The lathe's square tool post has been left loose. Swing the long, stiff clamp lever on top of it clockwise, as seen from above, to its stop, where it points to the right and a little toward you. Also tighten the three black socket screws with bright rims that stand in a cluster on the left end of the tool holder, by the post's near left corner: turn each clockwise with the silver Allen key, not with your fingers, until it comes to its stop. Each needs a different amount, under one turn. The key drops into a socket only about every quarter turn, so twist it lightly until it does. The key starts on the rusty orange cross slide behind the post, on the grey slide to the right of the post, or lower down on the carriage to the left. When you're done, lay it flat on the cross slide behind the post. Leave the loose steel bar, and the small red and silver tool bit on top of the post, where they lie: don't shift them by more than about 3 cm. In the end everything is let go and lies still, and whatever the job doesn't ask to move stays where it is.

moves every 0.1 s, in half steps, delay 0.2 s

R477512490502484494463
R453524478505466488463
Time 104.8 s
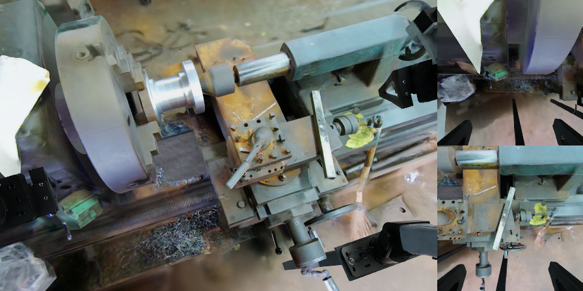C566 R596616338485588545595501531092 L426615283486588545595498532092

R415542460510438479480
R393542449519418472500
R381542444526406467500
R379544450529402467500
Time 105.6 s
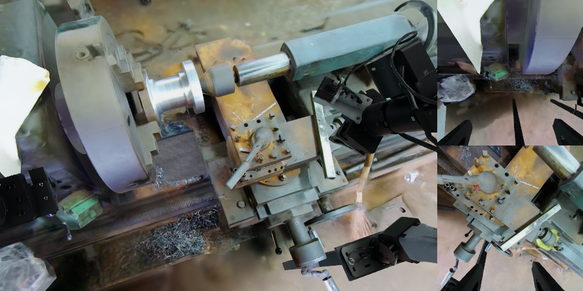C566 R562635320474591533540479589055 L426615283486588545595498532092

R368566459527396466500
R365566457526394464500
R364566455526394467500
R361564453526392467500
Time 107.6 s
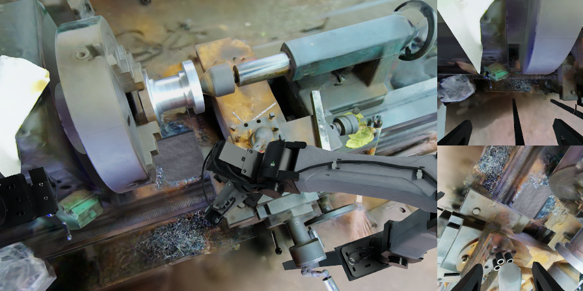C566 R513670304476594522425467557055 L426615283486588545595498532092

hold
hold
R500498500500502500494
R500498500500502500494
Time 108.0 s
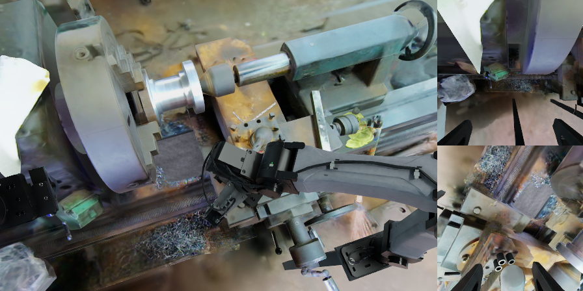C566 R514671304476595522424468557055 L426615283486588545595498532092

R500498500500502500487
R500498500500500500487
R500498500500500500487
R500500500500500500487
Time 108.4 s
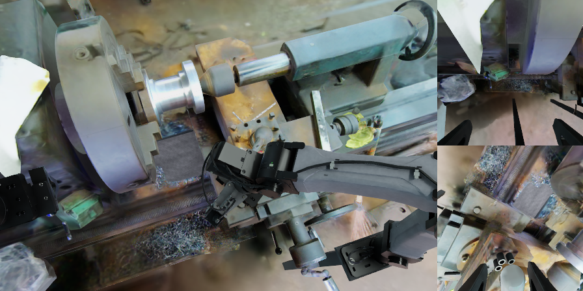C566 R514671304476595522424468557042 L426615283486588545595498532092

R500498500500500500487
R500498500500500500487
R503500497498500499487
R504500495497500497488
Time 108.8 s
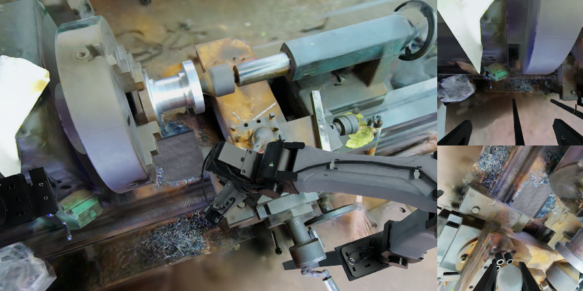C566 R513670305476594523425466557023 L426615283486588545595498532092

R504502495497500497494
R504502495497500497494
R504500495497500497494
R504500495497500497504
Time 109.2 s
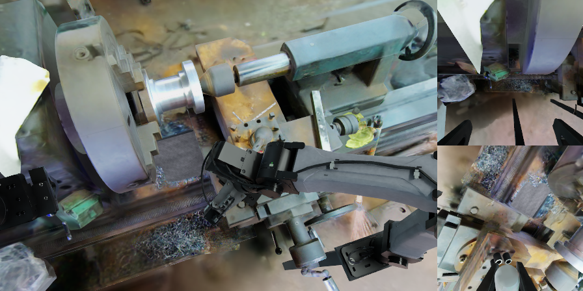C566 R513670305475594524425466557020 L426615283486588545595498532092

R464478519500518518500
R423456542503536540500
R388442583500566558500
R352428620498592575500
R347430648498604581500
